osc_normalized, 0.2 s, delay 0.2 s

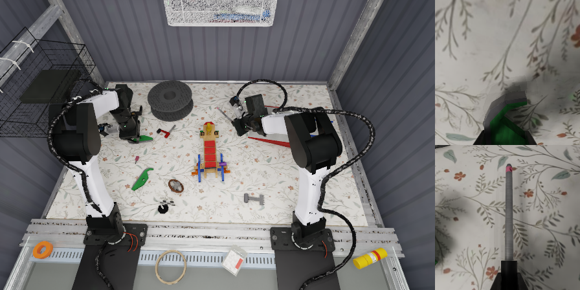R 452 -97 39, 55 44 -71, 63 -78 1, 13. L 375 314 29, 4 -4 -100, 99 15 4, 32. Camera -189 -47 818, 56 3 -83, 3 -100 -1

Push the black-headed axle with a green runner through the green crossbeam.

[-0.050, -0.009, 0.073, -0.003, -0.074, 0.111, 1.00, 0.030, -0.141, 0.061, -0.097, -0.139, -0.135, 1.00]
